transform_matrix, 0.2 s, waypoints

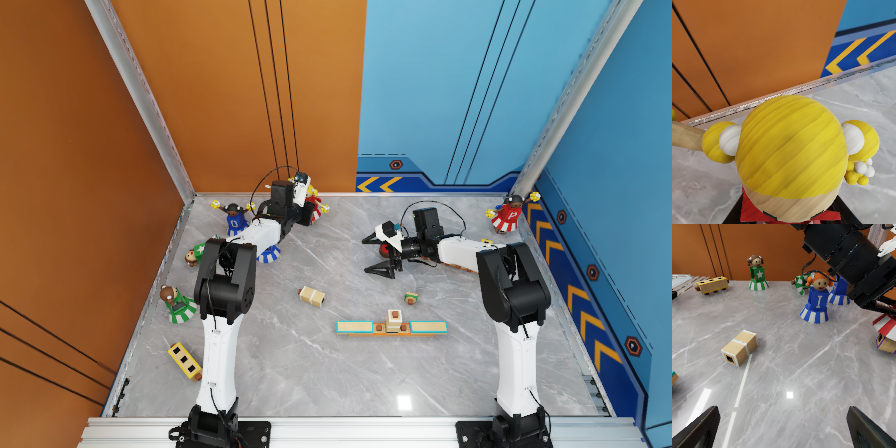R 425 -25 98, -2 97 -26, 100 2 1, 93. L 617 154 94, 78 -33 -54, -38 -93 2, 40. Camera -122 63 883, 64 0 -77, 0 -100 0
right matrix: -0.014 1.000 -0.018 0.425 0.260 0.021 0.965 -0.025 0.966 0.009 -0.260 0.098; gripper: 0.093
left matrix: 0.503 -0.379 0.777 0.617 -0.188 -0.925 -0.329 0.154 0.844 0.020 -0.537 0.094; gripper: 0.040

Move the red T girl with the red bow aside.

left matrix: 0.479 -0.369 0.796 0.620 -0.183 -0.929 -0.320 0.155 0.858 0.008 -0.513 0.099; gripper: 0.000
